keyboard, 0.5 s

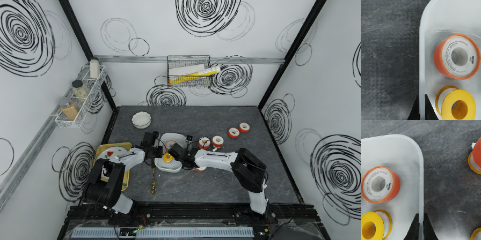R 30 836 446, -5 77 64, 97 20 -15, 5. L -122 849 464, 23 85 48, 97 -18 -16, 3. Camera 894, 1 77 64, 100 -1 0

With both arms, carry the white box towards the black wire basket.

R> a1 r66 w2 x5 L> a1 r65 w1 x3
